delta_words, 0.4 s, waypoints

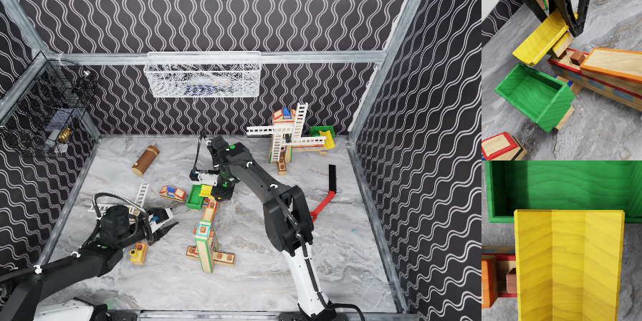R -82 816 492, -26 96 5, 18 0 98, 43. L -235 803 395, 70 41 59, 46 37 -81, 46. Camera 914, -1 79 62, 100 1 0

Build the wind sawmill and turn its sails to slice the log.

R down 10 away 1 tipaway 0 close 43 L close 1
